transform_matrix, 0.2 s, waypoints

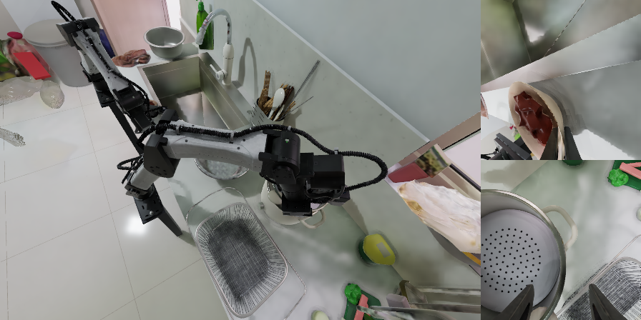R 378 -651 459, 36 -30 -88, -65 -76 0, 55. L 133 66 254, 31 53 -79, -28 -74 -61, 6. Camera 101 -679 953, 35 39 -85, 85 -52 11
right matrix: 0.672 -0.648 0.359 0.378 -0.573 -0.761 -0.303 -0.651 0.470 -0.002 -0.883 0.459; gripper: 0.055
left matrix: 0.908 -0.281 0.310 0.133 -0.411 -0.740 0.533 0.066 0.079 -0.612 -0.787 0.254; gripper: 0.006

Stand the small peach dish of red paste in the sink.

right matrix: 0.666 -0.653 0.361 0.378 -0.577 -0.758 -0.305 -0.651 0.473 -0.005 -0.881 0.460
left matrix: 0.909 -0.286 0.303 0.132 -0.410 -0.746 0.525 0.065 0.077 -0.601 -0.795 0.282; gripper: 0.000
